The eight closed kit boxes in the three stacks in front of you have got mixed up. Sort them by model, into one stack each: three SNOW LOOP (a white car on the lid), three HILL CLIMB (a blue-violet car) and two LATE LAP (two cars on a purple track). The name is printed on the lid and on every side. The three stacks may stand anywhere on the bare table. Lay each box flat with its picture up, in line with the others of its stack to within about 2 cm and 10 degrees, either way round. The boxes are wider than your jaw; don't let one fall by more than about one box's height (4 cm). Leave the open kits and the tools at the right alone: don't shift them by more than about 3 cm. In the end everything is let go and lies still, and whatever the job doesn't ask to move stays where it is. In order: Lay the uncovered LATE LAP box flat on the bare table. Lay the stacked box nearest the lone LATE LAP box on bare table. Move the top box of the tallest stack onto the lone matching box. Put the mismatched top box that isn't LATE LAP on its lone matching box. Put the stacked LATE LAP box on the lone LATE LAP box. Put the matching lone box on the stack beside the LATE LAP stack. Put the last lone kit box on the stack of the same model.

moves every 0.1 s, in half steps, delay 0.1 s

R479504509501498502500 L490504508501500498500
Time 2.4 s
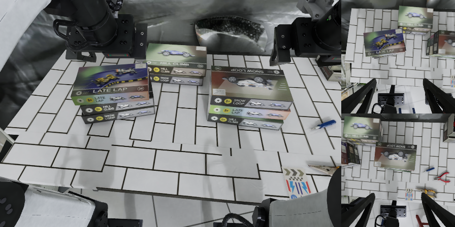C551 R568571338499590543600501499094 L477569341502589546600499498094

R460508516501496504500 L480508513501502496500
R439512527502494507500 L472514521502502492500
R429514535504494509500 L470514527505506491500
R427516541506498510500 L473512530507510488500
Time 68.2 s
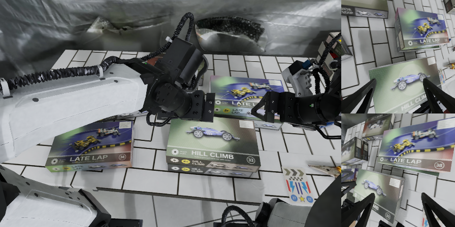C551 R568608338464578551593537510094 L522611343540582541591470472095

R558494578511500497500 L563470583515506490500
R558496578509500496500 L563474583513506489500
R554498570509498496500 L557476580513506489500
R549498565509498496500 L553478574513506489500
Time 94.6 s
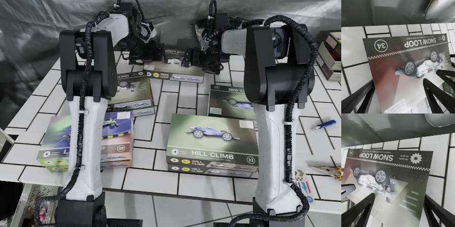C551 R524631412463577552592537512094 L489628417546582535588465468094

R432428498516484510500 L569454481505520481500
R430428498516484510500 L569454481505520483500
R432428498516484510500 L569454481505520481500
R432428498516484510500 L569456481505520481500
R432428498516484510500 L569454483505520481500
R432428498516484510500 L571454482505520481500
R432428498516484510500 L569454483505520481500
R435430497515484512500 L571454482505520481500
R435428497515484512500 L571454482505520481500
R435430497515484512500 L571454482505520481500
R435408497515484512500 L571432482505520481500
R435388497515484512500 L571412482505520481500
R433362495515484512500 L567386481505520481500
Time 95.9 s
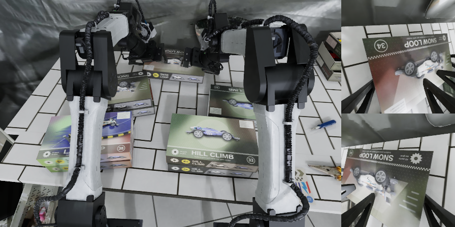C551 R524629412463577552592537512094 L489626417545582535588466468094

R432350490513484512500 L566374476506520479500
R426358476510482511500 L560384460501518480500
R421372464506480510500 L551400447495518480500
R404394448504476509500 L535420431493514480500
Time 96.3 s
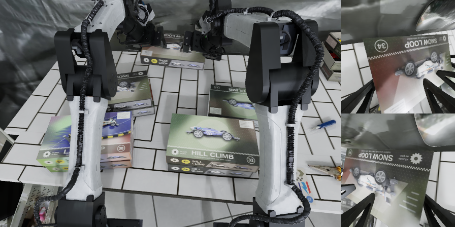C551 R523614413463575554592536513094 L488613418544581539589467467094

R392400440505472512500 L521416423497510479500
R383408434509470513500 L511424414499508479500
R379414435511470513500 L508410423512506478500
R381424433513470514500 L508406438520506478500
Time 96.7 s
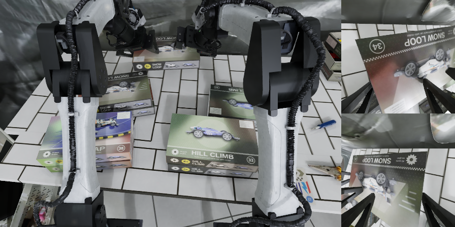C551 R514608407460577550592536518094 L479612406542585533590464477095

R383440427508470515500 L507412444524506480500
R383452425507470514500 L507420450524508480500
R383456427507468514500 L505422452526506480500
R382456429508468515500 L502424455528506481500
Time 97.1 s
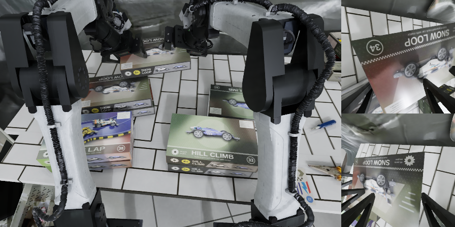C551 R505605399457577547590535525094 L470610395540585534592463485095

R384452430510470517500 L500422454530506481500
R384452430510470517500 L499422456530508481500
R384454430510470517500 L499424456529508483500
R386458430510470517500 L501430457529508483500
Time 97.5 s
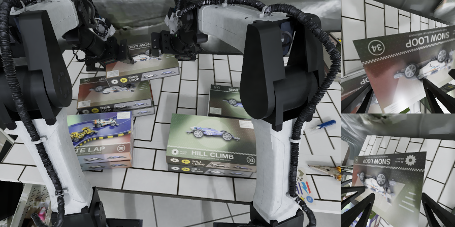C551 R495605391453577543587535533094 L460609386536585538593464493095

R389462429508472517500 L502434455529510483500
R391464429507472519500 L502438455529510483500
R390464431507474519500 L501440457529512483500
R397462435507474519500 L508442461529512483500
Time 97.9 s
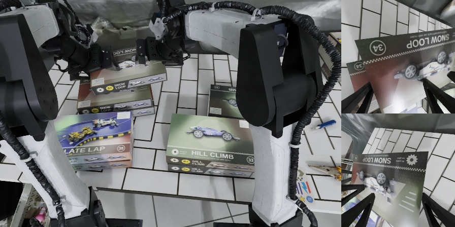C551 R484606384449577538584536540094 L450609376532585541593464502095

R404462439507476519500 L515444467529514483500
R424458453507480519500 L534442482529518483500
R429460456507482519500 L539444488530520481500
R431460457509482519500 L540448490530520481500
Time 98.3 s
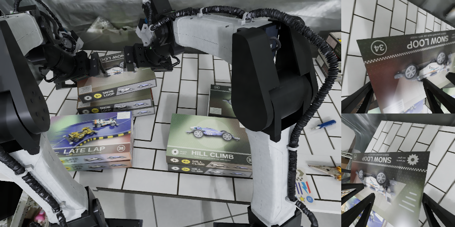C551 R478607379447577535582536544094 L444609371529585544594466506095

R434460460509484519500 L541448492528522481500
R436464462509484519500 L545452495528522481500
R438462467509484519500 L548454498528522481500
R442462468509484519500 L552456497526522480500
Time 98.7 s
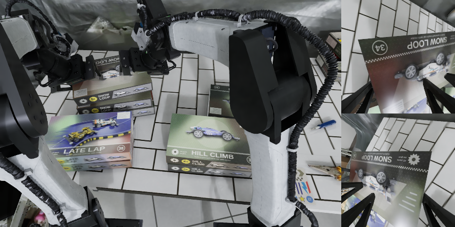C551 R475609376446577534581536546094 L441611368528585545594465507095

R444464470509484519500 L554458500526522480500
R445466473509486519500 L555460504526522482500
R447466475509486519500 L557460505526522480500
R447466475509486519500 L556460507526522482500
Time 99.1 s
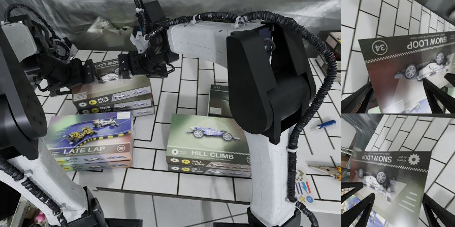C551 R475611375447578533581536546094 L441613367528585545593465507095

R444466477511486520500 L554460506526522482500
R446464477509486519500 L554456506526522482500
R447460475509486519500 L556454507526522482500
R446456477509486519500 L556454507526522480500
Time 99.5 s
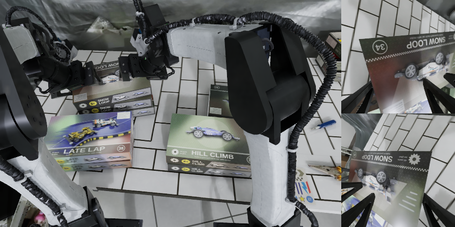C551 R475612375447578534581536546094 L441614367528585545594466507095

R446456477509486519500 L556454507524522480500
R446456477509486519500 L556452507524522480500
R446456477509486519500 L556452507524522481500
R446456477509486519500 L556452507524522481500
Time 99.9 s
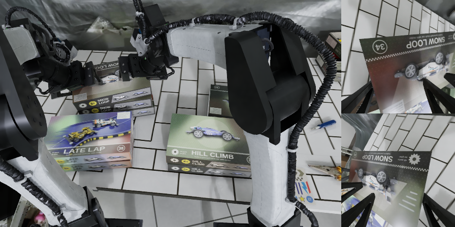C551 R475612375447578534581536546094 L441614367528584546594465507095

R446456477509486519500 L556452507524522481500
R448460476509494519500 L557458511522530479500
R451462474511504522500 L560464516522538479500
R451462474511502522500 L560464516522538479500
R452458479511500522500 L560470516519536476500
R449458482511498522500 L561472512517532476500
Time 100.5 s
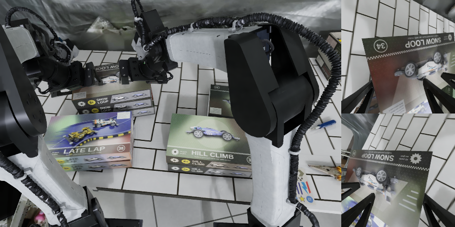C551 R475614374449578537584535541094 L441615368530584546594467500095

R449458482511494520500 L560470510517528476500
R449462480509492519500 L560470508515526475500
R450464478507490519500 L561472506515524475500
R450468476507488519500 L561474506513522474500
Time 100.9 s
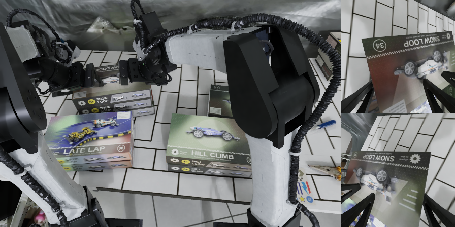C551 R475615375450577539585535539094 L441616369531584545594466498095

R450470476507488519500 L561478504513522474500
R450470476507488519500 L561478504513522474500
R450470476506488518500 L562478502513522474500
R450470476506488518500 L562478502511522474500
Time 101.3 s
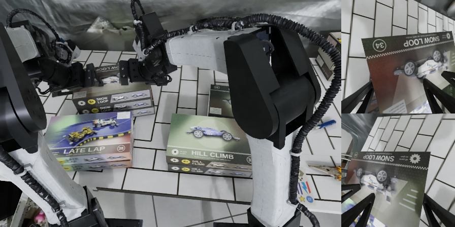C551 R475615375450577540585536539094 L441616369531584545594466497095

R450470476506488516500 L562478500511522474500
R450470476506488516500 L562478500511522474500
R450470476506486516500 L562478502511522474500
R450470476506486518500 L562478502511522474500
R450470476506486518500 L562478502511522474500
R474482487506494510500 L540482505513516483500
R499494498506502502500 L519488507513512491500
R516496500504504499500 L498486501512508495500
R534496503503506495500 L477484494511502499500
R537466502503502495500 L468454487511500499500
R541436503 L465426482508498500500
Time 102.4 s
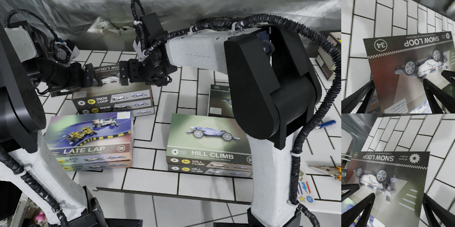C551 R475615374450577540585535539094 L438615368531583546594466498095

R548412498 L491404487508502500500
R557394503505504497500 L521394491511508499500
R585416500505508497500 L559418489507512498500
R605448493502512494500 L585436485507514498500
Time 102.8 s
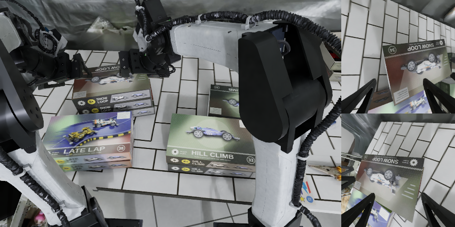C551 R479603374448575541584536541094 L436605369529583548595467498095

R618478486498514493500 L601450488507514498500
R621500481494514490500 L596458488505508497500
R617508480494512492500 L589470486503504497500
R613506479496512493500 L582478489502502499500
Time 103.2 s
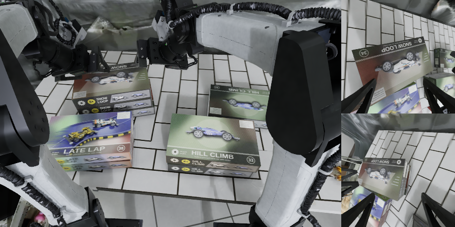C551 R493599374451575544586535536094 L453601368536582545593465489095

R613502479498510493500 L579480492504502501500
R611500478498510493500 L577476498508502502500
R610502477498510493500 L576474502512502503500
R610506476495510495500 L574474503512502503500
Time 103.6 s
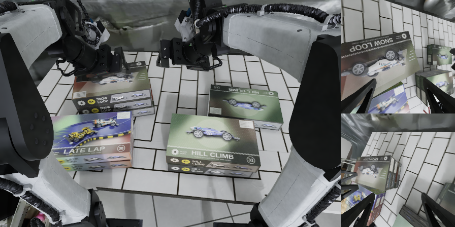C551 R508598373453575547588535532094 L468601367538583540592464485095

R609510473495510495500 L573474505514500504500
R607510471495510495500 L573474507514500502500
R606510468495510495500 L573474507514500502500
R604510468495508495500 L572474509514500502500
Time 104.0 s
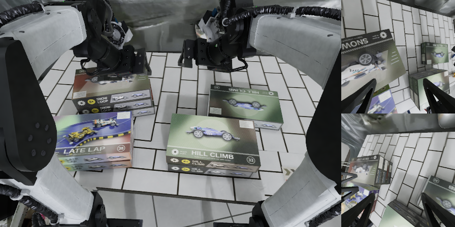C551 R523597371456575549590535527094 L482602367540584538592465481095

R603512470495508495500 L572474511515500500500
R602516467495508495500 L573476513513500499500
R599522464493508496500 L573482515513500499500
R597524464493508496500 L573488520513500499500
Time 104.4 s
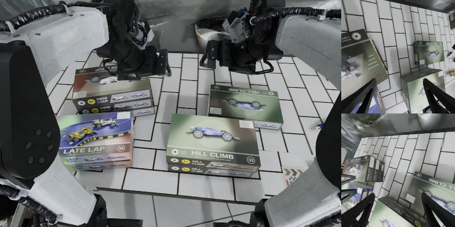C551 R539598370459575552591535522094 L496601365541584536591466476095

R593532463493506496500 L574498526513500499500
R590540464495506497500 L571504527513500499500
R586548463494506498500 L571508529515500498500
R584548464494506498500 L571510529516500496500
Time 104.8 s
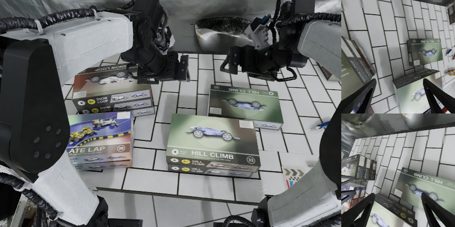C551 R553602368462576553592535517094 L509606365541585534590467473095

R582546470497506497500 L573514530516500496500
R581550474497506497500 L571522527513500497500
R581558476497504497500 L572526525513500497500
R582564480496504499500 L572524525513500497500
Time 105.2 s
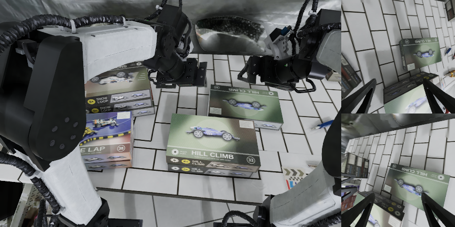C551 R565606364464576555593534513094 L521612365543584532589467469095

R575566483496504499500 L565518528514500495500
R569562483496504499500 L561514529514498495500
R545546485 L540496529514496493500
R541542486496502499500 L537488531516496494500
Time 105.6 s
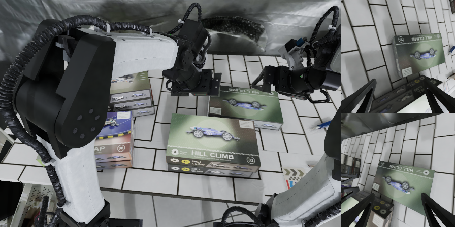C551 R575613364466576556593534511094 L530620364543585530588467467095

R538542483496504501500 L537484533517498492500
R534542482495504503500 L533482532516498494500
R534542482493504502500 L533484530514498493500
R529540483493504502500 L530480529514498493500
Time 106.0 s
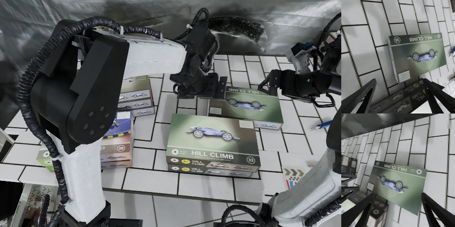C551 R580615363467575557594533511094 L534622365543585531588467466095

R527538484493504502500 L528478528514498493500
R527536484493504502500 L526480528514498493500
R525534484494504500500 L526480528514498493500
R523534483493504502500 L526480528514498493500
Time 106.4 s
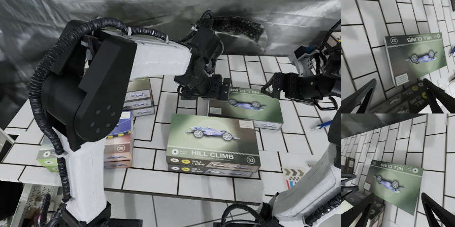C551 R582617363467575557594534510094 L537624365544585531588467465094

R525532484495504503500 L526480528514498493500
R525534484495504503500 L526478528514498493500
R521532483493504502500 L520476526514498493500
R515528483493504502500 L516474527514498493500
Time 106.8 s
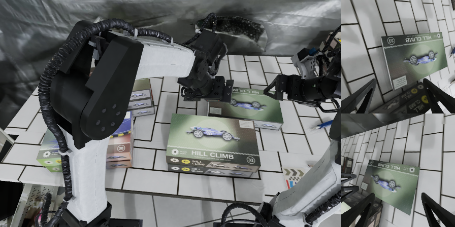C551 R585618363467575557594533510094 L539625365544584531588467465094

R510526484493504502500 L512472526514498493500
R510526484493504502500 L512472526512498495500
R510526484493504502500 L510472525512498495500
R509526484493504502500 L510474523512498495500
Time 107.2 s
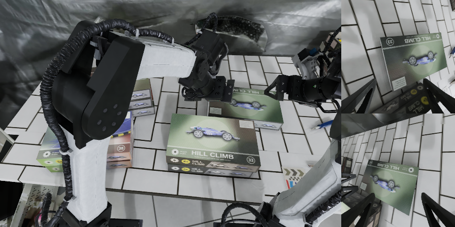C551 R585618363467575558594533510094 L539625366545584531587467464094

R509526484493504502500 L509476521512498495500
R509526484493504502500 L507476520512498495500
R509528482493504504500 L507476520512498495500
R509528482491504504500 L507476520512498495500
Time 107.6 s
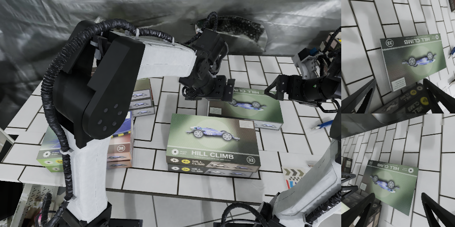C551 R585618363468575558594533510094 L539625366545584531587467464094

R507524483493502504500 L507478520511498497500
R506520487493502502500 L507478520511498497500
R506520487493502502500 L507478519509498496500
R506520487493502502500 L507478519509498496500
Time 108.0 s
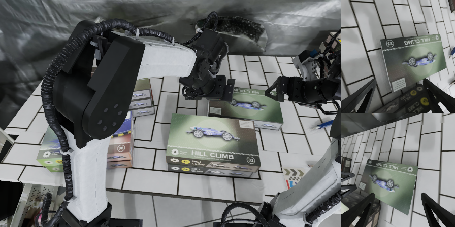C551 R585619362468575557594533509094 L539624366544584532587467464094

R506520487493502502500 L508478517509498496500
R506520487493502502500 L508480517509498496500
R506520487493502502500 L508480517509498496500
R506518487493502502500 L508480517509498496500
R504516486493502502500 L508480517509498496500
R501514488495502503500 L508480517509498496500
R499512489495502503500 L507482514507500496500
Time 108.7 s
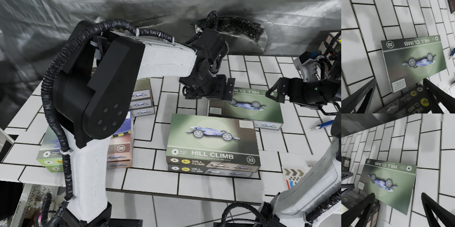C551 R586620362468576557594533509094 L540624367545583534588467464094

R499510489495502503500 L506484510505500495500
R500508492 L503490505
R500508492 L499494502
R500508492 L499494502
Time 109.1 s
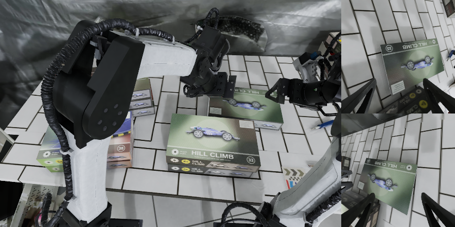C551 R586620362468576557594534509094 L541622368546582535587467464094

R500508492 L499494502
R500508492 L500496500
R500538494 L500522500
R502566494 L500546500500498500500
R499588498 L503576497
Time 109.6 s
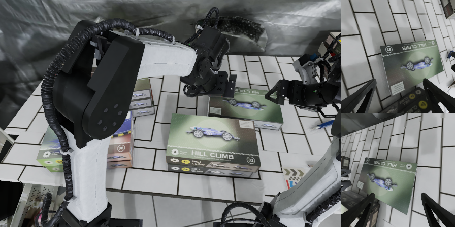C551 R585625360467576555593535508094 L541622370547580537587466463094

R500586506 L501604490
R498562514505500495500 L506598487
R494540521508500492500 L511574490
R488524522506500491500 L518540494
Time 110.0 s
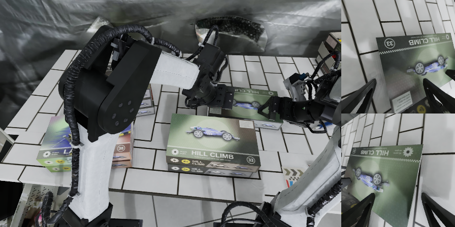C551 R584636359464575555592538508094 L543635369546581536587467464094

R481526516502502492500 L521528491
R468522510497500495500 L525520484498502499500
R460520504494496498500 L528514481497504497500
R454514494491494504500 L539500477496510493500
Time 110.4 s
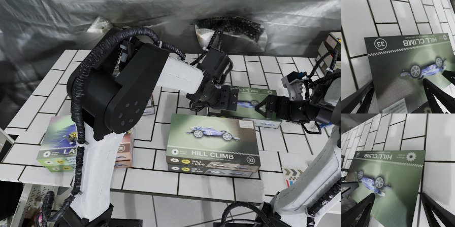C551 R581636363463572559592538511094 L546635369546580538587467464094

R452510485487492509500 L548486474497516487500
R451504481487492511500 L556476469498520485500
R446498479488488515500 L561466467499524481500
R447478482490488514500 L562446469501524480500
R448458486493488512500 L564426471501524480500
R448430486493488512500 L562398471501524480500
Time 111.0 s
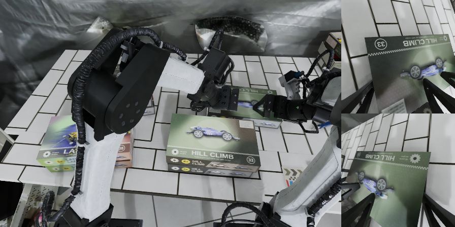C551 R581636362463573558592538510094 L546635369546580538588467465094

R449402490494488513500 L562374471502524478500
R449408497499488512500 L560382470504522476500
R447428496501486513500 L557400465504522476500
R442456491500486515500 L552424460502522478500
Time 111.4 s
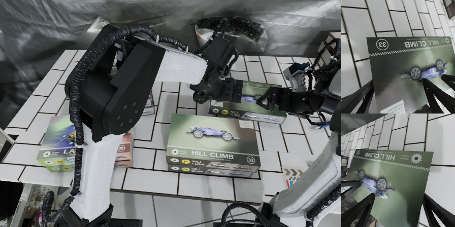C551 R582627362465574557593537509094 L547627371546580539587466465094

R442468491498486516500 L552438460501524480500
R445466496502486515500 L553436464504524478500
R447466498503486513500 L555434465504522478500
R447464498505486514500 L555434465504522478500
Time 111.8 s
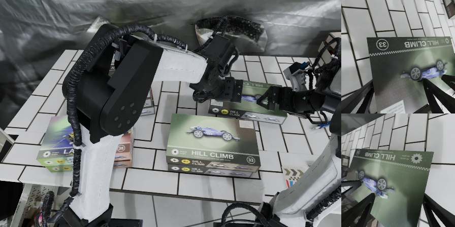C551 R581628361464575556592538508094 L547627370546581538588467465094

R447464498505486514500 L554434467504522478500
R443442495505486514500 L550412461504522478500
R440420490505486514500 L547392457504522478500
R437392487505486514500 L542366453504522476500
R435372487507484512500 L540346451504520476500
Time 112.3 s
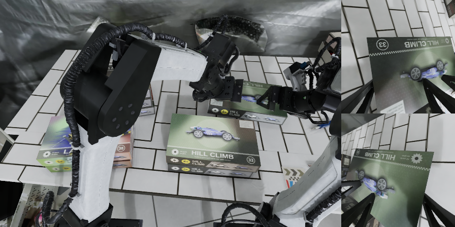C551 R581624360464575555592539508094 L546624369545581537588467465094

R439394490507484512500 L542370453504520476500
R431402479505484514500 L535378445502520478500
R425406472500484515500 L527384439501520482500
R413410454500482515500 L512388423501518482500
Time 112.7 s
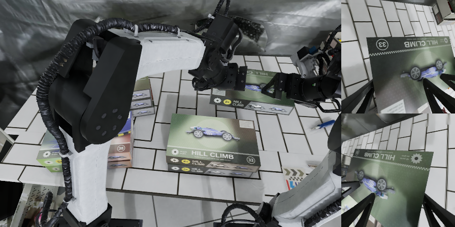C551 R580613359464575555592538508094 L545613367546580538587467464094

R404412441505482514500 L501390411502516478500
R395432428505480514500 L490410398502514478500
R389456419500480515500 L484436390499514479500
R388478414497480518500 L482458388498512483500
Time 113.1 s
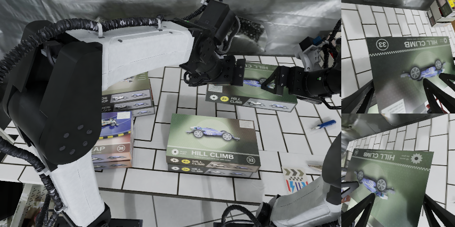C551 R573603351464574557593536511094 L538602358547579540587466465094

R392484415497480518500 L483462392499512481500
R394482416498480516500 L485462394499512481500
R396480416500480515500 L486460399499512479500
R398484417500482515500 L485464401502512478500
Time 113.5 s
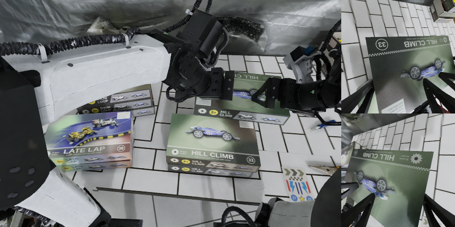C551 R564603340462574555592537514094 L529602346545579541589467468094

R399490413498482516500 L487468401502512478500
R404494416495484517500 L489472408500514477500
R411496422495484517500 L497474417500514477500
R427496441495486517500 L513474435500516477500
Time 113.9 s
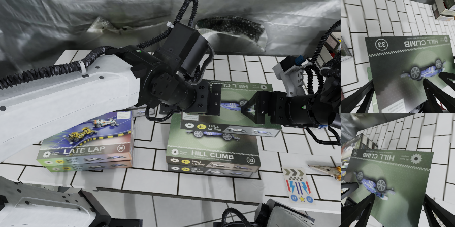C551 R555603331460573555592536518094 L520601335543579543590467471094

R432498445493486517500 L517476443500516477500
R435498449493486517500 L521476446500516477500
R438498452494488515500 L524476450500518477500
R442502455496488515500 L527478453500518477500
